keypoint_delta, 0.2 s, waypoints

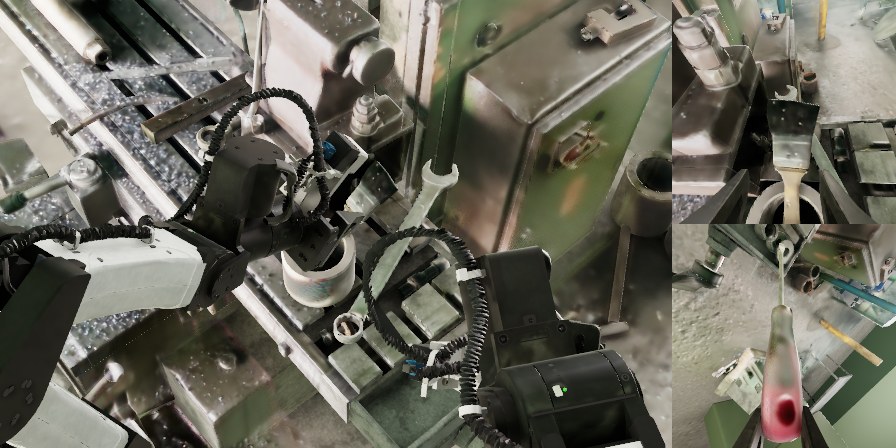R 197 649 307, 42 77 48, 11 -56 82, 26. L 3 760 574, 62 49 62, 65 14 -75, 51. Camera 891, 0 81 58, 100 0 0

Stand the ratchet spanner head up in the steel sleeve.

R500500500503485521497514479 L457475499485523501478512505
